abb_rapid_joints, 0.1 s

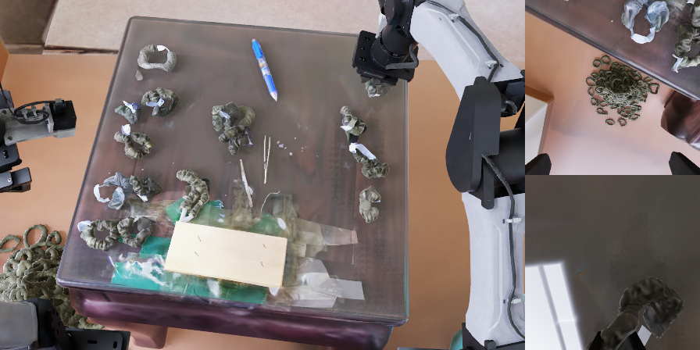R joints 14 137 121 -61 -4 24, 501 -169 55, 20 13 -97, -15 -98 -16, 17. L joints 14 80 71 -72 2 81, 252 372 159, 13 0 -99, -91 -39 -12, 92. Camera -88 -7 843, 44 3 -90, 5 -100 0
T_ROB_R: MoveAbsJ [14.1,136.8,121.5,-61.1,-3.6,23.5], vmax, fine, tool0;
T_ROB_R: g_MoveTo 16.9;
T_ROB_L: MoveAbsJ [13.9,80.3,70.8,-72.5,2.2,81.1], vmax, fine, tool0;
T_ROB_L: g_MoveTo 91.6;

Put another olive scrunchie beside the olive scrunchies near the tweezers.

T_ROB_R: MoveAbsJ [14.0,137.1,118.8,-57.1,-4.7,22.1], vmax, fine, tool0;
T_ROB_R: g_MoveTo 12.2;
T_ROB_L: g_MoveTo 92.0;
